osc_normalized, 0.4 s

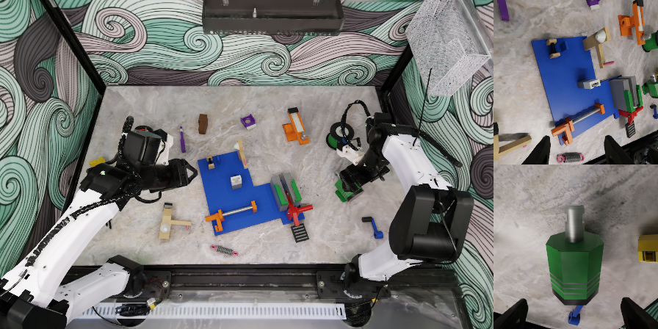R 280 -338 102, 0 0 -100, 50 -87 0, 84. L 252 155 202, 43 -45 -78, 0 -87 50, 51. Camera -90 0 890, 48 -1 -88, 0 -100 1

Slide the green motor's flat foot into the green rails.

[0.036, 0.008, -0.057, -0.012, -0.015, 0.002, -0.80, 0.004, 0.003, 0.004, -0.003, -0.009, 0.006, -0.09]
